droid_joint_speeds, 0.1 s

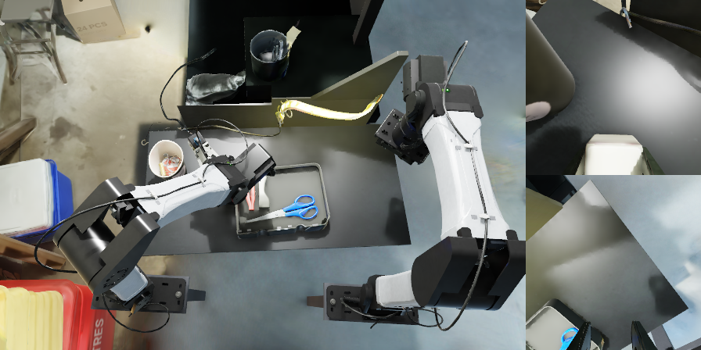R joints 0 92 83 -73 5 33, 313 -279 165, 13 -9 -99, -56 -83 0, 33. L joints -44 100 54 -39 -36 -80, 284 123 37, 46 38 -80, 62 -79 -2, 40. Camera 0 -5 876, 32 0 -95, 5 -100 1

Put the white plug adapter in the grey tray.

[0.00, 0.00, 0.00, 0.00, 0.00, 0.00, 0.64, -0.01, -0.27, 0.01, -0.09, -0.02, -0.01, 0.61]
